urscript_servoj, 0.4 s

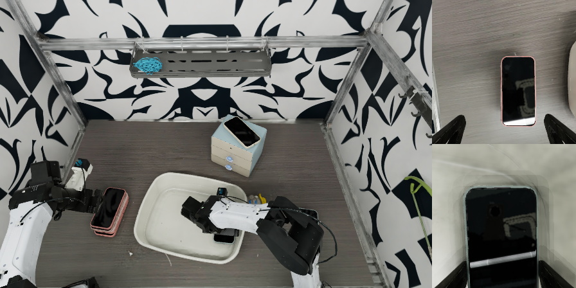R joints 55 110 68 -49 26 64, 246 -78 27, 33 -27 -91, -18 -96 22, 74. L joints 16 69 56 -50 11 25, 284 359 159, 47 -6 -88, -17 -99 -3, 90. Camera -95 -42 910, 62 -1 -78, -1 -100 0
servoj([0.9571, 1.9218, 1.1850, -0.8594, 0.4501, 1.1158]) # right
rq_move(46) # right
servoj([0.2825, 1.2090, 0.9841, -0.8800, 0.1941, 0.4316]) # left
rq_move(1) # left

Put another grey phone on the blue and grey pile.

servoj([0.9668, 1.8224, 1.2850, -0.9613, 0.4399, 1.1387]) # right
rq_move(160) # right
